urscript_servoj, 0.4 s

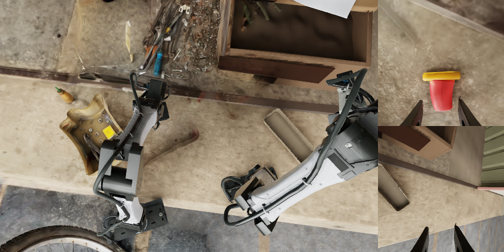R joints -69 65 108 -88 1 -62, 73 -424 397, 24 -67 -70, -22 -74 63, 30. L joints -28 113 73 -38 -8 -24, 367 51 20, 27 2 -96, -4 -100 -4, 42. Camera 16 20 972, 27 -9 -96, -31 -95 0
servoj([-1.2086, 1.1387, 1.8893, -1.5413, 0.0232, -1.0854]) # right
rq_move(173) # right
servoj([-0.4906, 1.9684, 1.2792, -0.6577, -0.1381, -0.4253]) # left
rq_move(138) # left

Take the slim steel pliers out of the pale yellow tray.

servoj([-0.2427, 1.7721, 1.4559, -1.0801, -0.1089, -0.3705]) # left
rq_move(136) # left
